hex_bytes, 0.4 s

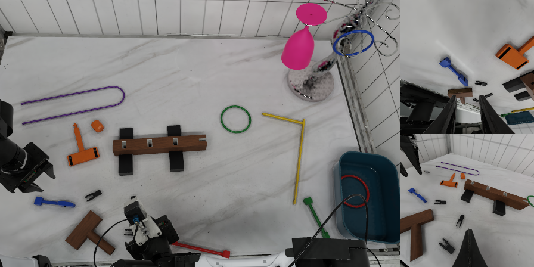R -83 741 146, -36 46 81, 89 -10 45, 0. L -325 759 219, 22 97 -11, 61 -4 79, 35. Camera 849, 6 90 42, 100 -6 0

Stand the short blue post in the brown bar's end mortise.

800800800800800800FFF8D06C983B7868024D99F4
